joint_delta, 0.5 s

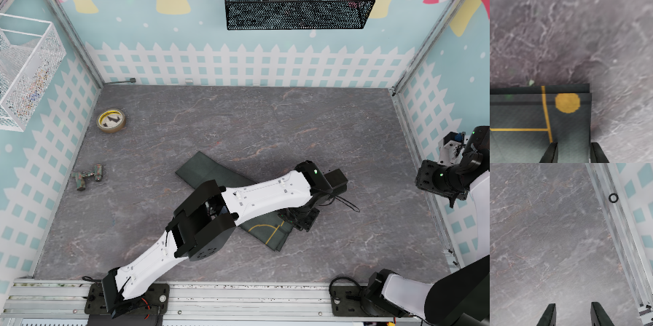R joints -30 75 62 -53 -4 -9, 267 -443 155, 38 -13 -92, -34 -94 0, 31. L joints -65 141 122 -73 0 -31, 203 -117 20, -1 2 -100, -55 -83 -1, 28. Camera -43 23 781, 50 -1 -87, 1 -100 1

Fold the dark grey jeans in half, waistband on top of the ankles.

R500500500500500500501 L499497490518501498490
